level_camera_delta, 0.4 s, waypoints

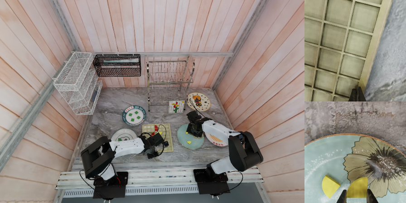R 309 857 387, 13 96 23, 90 -2 -43, 24. L 19 872 259, 23 96 15, 29 8 -95, 1. Camera 892, 1 78 62, 100 -1 0

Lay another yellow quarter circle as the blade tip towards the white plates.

R393461506490484504489 L489518493496500507501
